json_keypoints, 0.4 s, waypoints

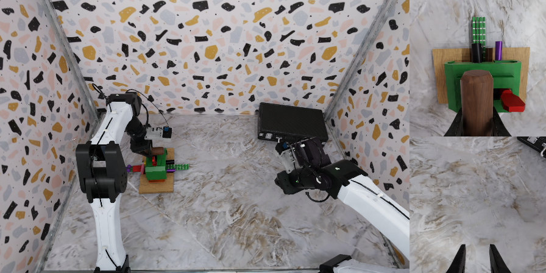R 276 -189 174, 48 20 -85, 39 -92 1, 28. L 433 265 118, 1 -29 -96, -100 -5 0, 30. Camera -136 88 848, 66 -4 -75, -2 -100 3
{"right": {"points": [218.3, -212.3, 276.8, 266.9, -166.8, 174.1, 285.6, -210.9, 174.5]}, "left": {"points": [431.4, 299.8, 233.2, 408.0, 263.6, 118.4, 457.8, 266.1, 118.3]}}

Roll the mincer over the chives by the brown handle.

{"right": {"points": [218.4, -212.3, 276.5, 266.8, -166.4, 173.9, 285.8, -211.2, 174.3]}, "left": {"points": [427.9, 299.6, 223.5, 420.1, 265.3, 108.3, 440.1, 266.1, 108.5]}}
